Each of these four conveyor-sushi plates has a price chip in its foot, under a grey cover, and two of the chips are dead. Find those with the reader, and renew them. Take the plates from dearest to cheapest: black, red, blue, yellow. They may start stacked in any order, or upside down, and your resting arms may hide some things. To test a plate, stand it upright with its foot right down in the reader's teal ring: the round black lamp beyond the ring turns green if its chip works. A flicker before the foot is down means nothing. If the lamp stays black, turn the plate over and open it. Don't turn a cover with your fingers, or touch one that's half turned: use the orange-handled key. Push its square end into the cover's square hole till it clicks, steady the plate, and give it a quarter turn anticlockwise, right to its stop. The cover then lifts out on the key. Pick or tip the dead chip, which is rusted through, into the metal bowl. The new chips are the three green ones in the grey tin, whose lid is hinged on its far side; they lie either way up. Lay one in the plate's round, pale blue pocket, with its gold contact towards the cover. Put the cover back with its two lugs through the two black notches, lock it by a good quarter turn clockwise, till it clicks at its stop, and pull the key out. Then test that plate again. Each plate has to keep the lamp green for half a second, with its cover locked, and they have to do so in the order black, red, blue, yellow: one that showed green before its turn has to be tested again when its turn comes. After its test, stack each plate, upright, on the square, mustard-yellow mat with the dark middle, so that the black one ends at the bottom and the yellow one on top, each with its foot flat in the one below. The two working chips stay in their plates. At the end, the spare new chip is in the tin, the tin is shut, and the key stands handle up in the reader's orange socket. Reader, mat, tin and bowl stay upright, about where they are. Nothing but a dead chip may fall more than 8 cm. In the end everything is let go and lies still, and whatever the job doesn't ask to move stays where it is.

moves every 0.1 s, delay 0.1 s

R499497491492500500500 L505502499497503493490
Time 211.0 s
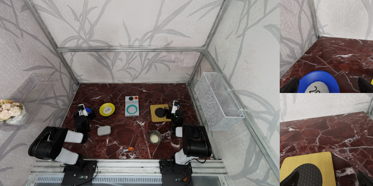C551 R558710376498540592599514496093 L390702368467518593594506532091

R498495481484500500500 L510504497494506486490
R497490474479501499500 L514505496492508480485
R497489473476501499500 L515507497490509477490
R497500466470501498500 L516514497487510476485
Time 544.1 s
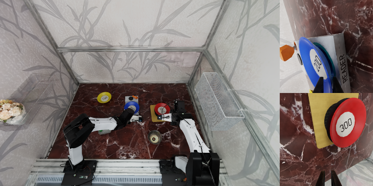C551 R554703351502588548503452588012 L476721371517567573485575435013

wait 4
L498497497
L498493496
L497489492
L498483489
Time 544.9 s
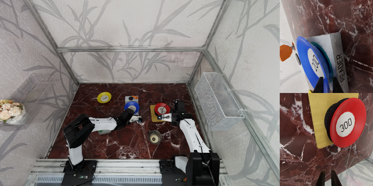C551 R554703351502588548503452588012 L475721370516568572485574434013

L498478485
L498477484
L498476482
L497475482
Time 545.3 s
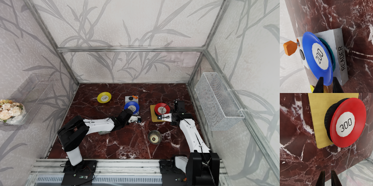C551 R554703351502588548503452588012 L474714366517567572486574435013

L485480481495497502506
L474486480490495504506
L463492478485493506509
L459494476481492506506
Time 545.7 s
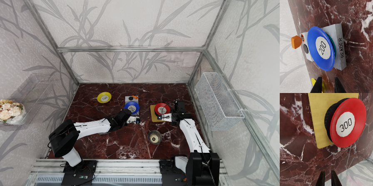C551 R554703351502588548503452588012 L467709360512573567486568428022

L466496481483494505500
L468494480483494504506
L467494478482494503506
L470494480484494502500
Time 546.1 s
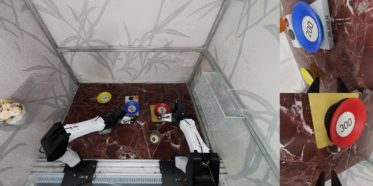C551 R554703351502588548503452588012 L456709355503584555490555417029

L468494479484493501505
L466496476482493500505
L471496479484494500500
L470498478484494500509
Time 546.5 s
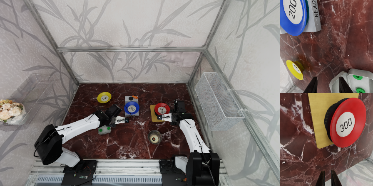C551 R554703351502588548503452588012 L446709351499590543496543410033

L469502476483494499509
L472502478484494499505
L470506477482493498500
L471510474480492497500
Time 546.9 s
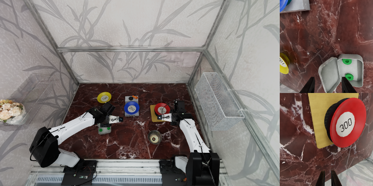C551 R554703351502588548503452588012 L436709347497595530505530405041

L479509478484494498500
L481510477484495498500
L483510477485496498500
L481510478485496498500
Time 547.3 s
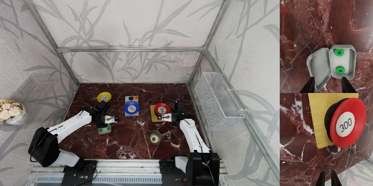C551 R554703351502588548503452588012 L429712343498598518515518403041

L483510480486497498500
L488508481487499498500
L491508483489499498500
L492508483489500499500
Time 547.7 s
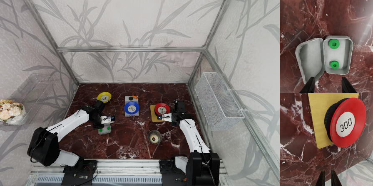C551 R554703351502588548503452588012 L424714340499600509521509403041

L493508484490500499500
L493508485490500500500
L492508485490500500500
L493508485490501500500
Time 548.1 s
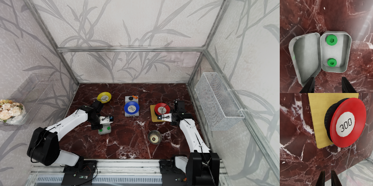C551 R554703351502588548503452588012 L421715339500600506524505403041

L495507486491501500500
L498506487492502500500
L499505488492502500500
L499505488493502500500
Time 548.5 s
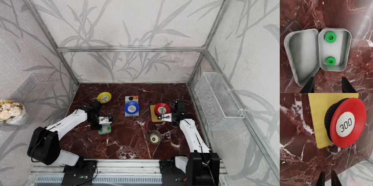C551 R554703351502588548503452588012 L421716338500600504525504403041

L499505488493502500500
L499504489493502500500
L499503491494502500500
L500502494496501500500
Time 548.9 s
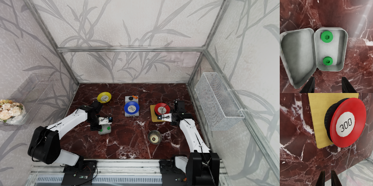C551 R554703351502588548503452588012 L420717336500600499523499403041

L500500497
hold
hold
hold
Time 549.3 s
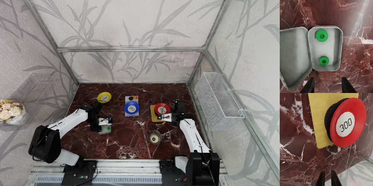C551 R554703351502588548503452588012 L420717335500600497523497403041

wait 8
L500500502502492502493
L499501502503484504493
L499502503503477505487
L498502504504473506490
L498503504505472507486
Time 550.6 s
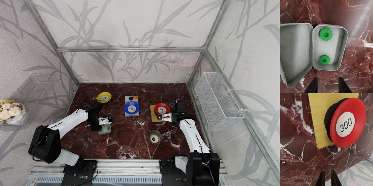C551 R554703351502588548503452588012 L420717335498600498539499408026

L497504504506471507491
L497505505506470507487
L496506504506470507491
L496507504507470507492
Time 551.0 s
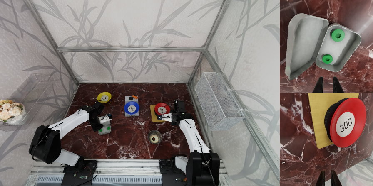C551 R554703351502588548503452588012 L419717336493600502563506422009

L496506503508470507500
L496507503508470506500
L496507504509470506500
L496512504508475505500
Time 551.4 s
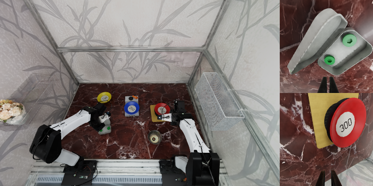C551 R554703351502588548503452588012 L419719336488599505583513445002

L496515504507481505500
L496519504505488504500
L497519505504493503500
L498514505503496503500
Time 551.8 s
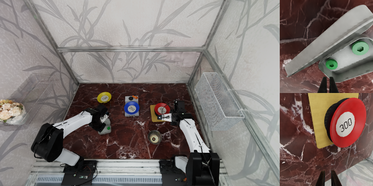C551 R554703351502588548503452588012 L418724336485599505588516456002

L498512506503498503500
L498510506503499503500
L497511504503499503500
L495511503503499503500
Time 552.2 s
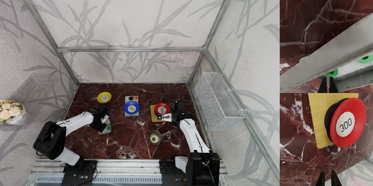C551 R554703351502588548503452588012 L418726336485599506589516457002

L494510503503499502500
L495509504502500502500
L496509504502500503500
L497508503502500503500
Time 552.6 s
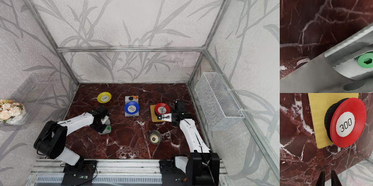C551 R554703351502588548503452588012 L418728337485599507589516457002

L496506502501500503500
L496504501
L496504501
L496503500501500503500
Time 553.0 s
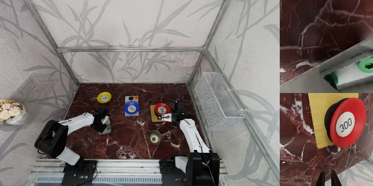C551 R554703351502588548503452588012 L418729337485599507589517458002

L496503500501500503500
L496503499
L497502499
L498502499
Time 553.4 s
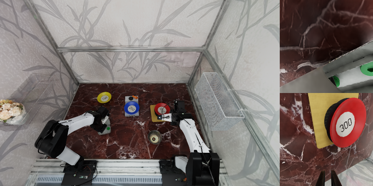C551 R554703351502588548503452588012 L418729338484598509589518458002

L499502498
L499502498
L499501498
L499501498
L499501498
L499501498
L499501498
L499501498
L499501498
L499501498
L499501498
L500501498
L500500498
hold
L499500498
L499499498
L500499498499500500505
L501500498499500500505
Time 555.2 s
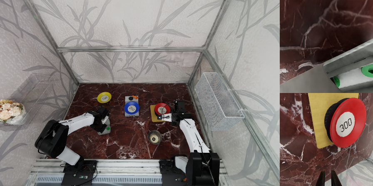C551 R554703351502588548503452588012 L417729338483598509589519458002

L501499497499500500505
L501499497
L501499497499500500505
L502499497
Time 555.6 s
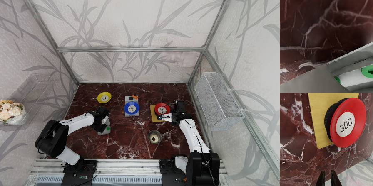C551 R554703351502588548503452588012 L417729338482598509589520458005

L502498496498500499505
L502499496
L503499496
L504499495
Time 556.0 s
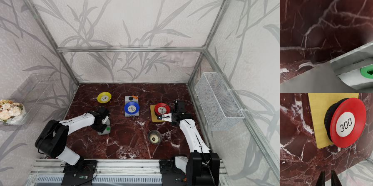C551 R554703351502588548503452588012 L418729338482598510588521458009

L504498495498500499505
L503498495498500499505
L503498495
L502498495
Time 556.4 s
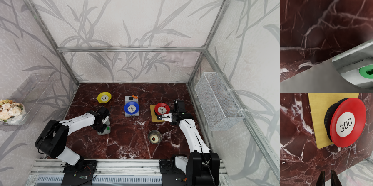C551 R554703351502588548503452588012 L418729338481598510588521458013

L502498495497500499500
L502498495497500499500
L502497495497500499500
L502497495497500498500
L503497495497500498500
L503497495497500499500
L500500500500500500500
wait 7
L501497499
L502494499
L502491499
L502488499
L502482499
L504475500
